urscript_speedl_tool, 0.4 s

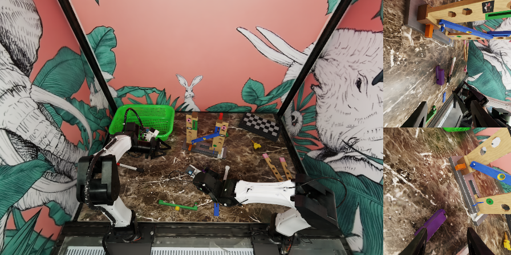R 61 767 356, -23 62 75, 55 -56 62, 50. L -119 718 451, 87 48 14, 48 -88 2, 55. Camera 879, 1 77 64, 100 -1 0

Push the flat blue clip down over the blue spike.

speedl(in_tool([-0.014, -0.023, -0.016, 0.10, -0.03, -0.33]), a=5) # right
rq_move(120) # right
speedl(in_tool([0.000, 0.000, 0.000, 0.00, 0.00, 0.00]), a=5) # left
rq_move(103) # left
